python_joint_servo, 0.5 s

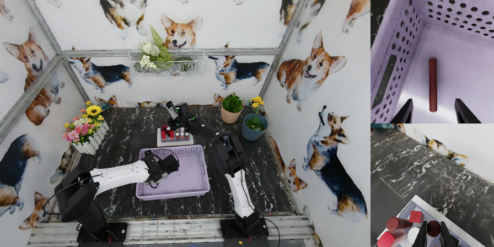R joints 27 128 102 -11 -9 -7, 532 18 123, 60 52 -61, 65 -76 1, 17. L joints -56 96 60 -47 -29 -76, 237 97 70, 45 18 -87, 38 -93 0, 53. Camera -129 -44 889, 64 -2 -77, -3 -100 0
right.servo_j([0.477, 2.234, 1.776, -0.195, -0.154, -0.123])
right.gripper.move(0.017)
left.servo_j([-0.971, 1.669, 1.047, -0.824, -0.501, -1.323])
left.gripper.move(0.053)

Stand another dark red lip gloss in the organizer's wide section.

right.servo_j([0.477, 2.250, 1.728, -0.134, -0.155, -0.123])
right.gripper.move(0.002)
left.gripper.move(0.054)
